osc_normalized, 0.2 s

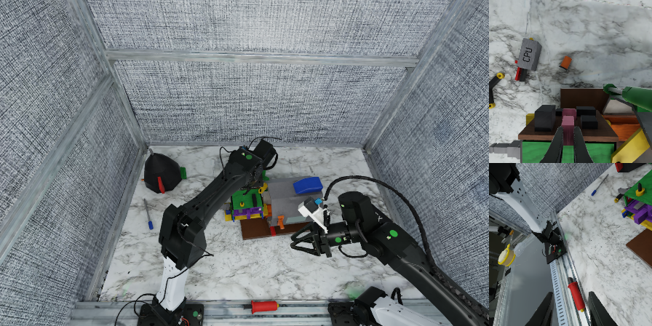R 149 -64 253, -1 90 -44, 77 -28 -58, 35. L 390 70 189, 42 6 -91, 13 -99 0, 11. Camera -92 98 900, 63 -3 -78, -1 -100 3

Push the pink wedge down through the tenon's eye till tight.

[0.000, 0.000, 0.000, 0.000, 0.000, 0.000, 0.24, 0.003, -0.002, -0.010, 0.000, 0.000, 0.000, 0.92]
